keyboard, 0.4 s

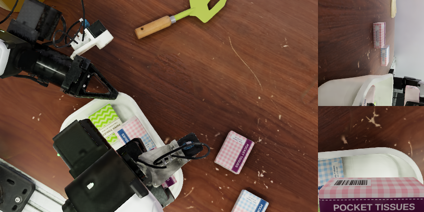R -14 646 16, 24 96 12, 51 -2 -86, 61. L -89 685 170, 88 32 -35, 27 -94 -18, 4. Camera 760, 0 98 21, 100 0 0

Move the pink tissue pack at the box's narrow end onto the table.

R> d35 w18 q4 x11 L> w1
